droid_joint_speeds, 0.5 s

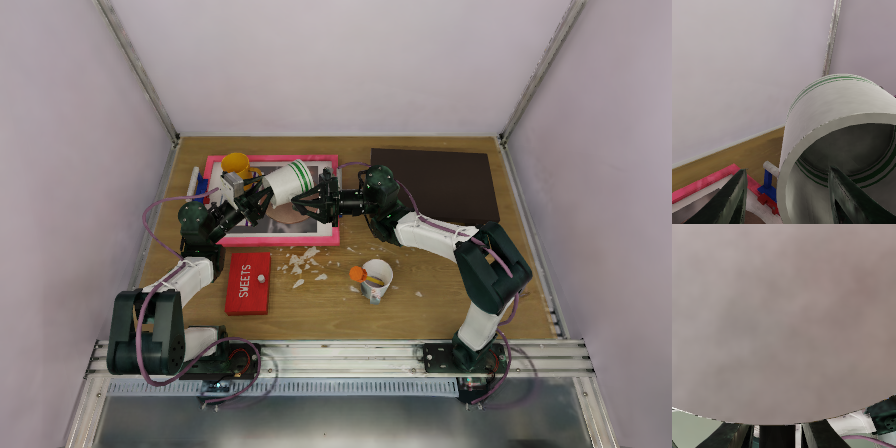R joints 39 101 62 42 -54 102, 279 99 277, -5 100 3, -17 3 -99, 16. L joints -1 73 26 55 45 -13, 343 179 261, 68 -72 11, -73 -67 12, 35. Camera -173 16 950, 51 0 -86, 0 -100 0

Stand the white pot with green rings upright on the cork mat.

[0.00, 0.00, 0.00, 0.00, 0.00, 0.00, 1.00, 0.00, 0.01, 0.00, 0.00, 0.00, 0.00, 0.62]
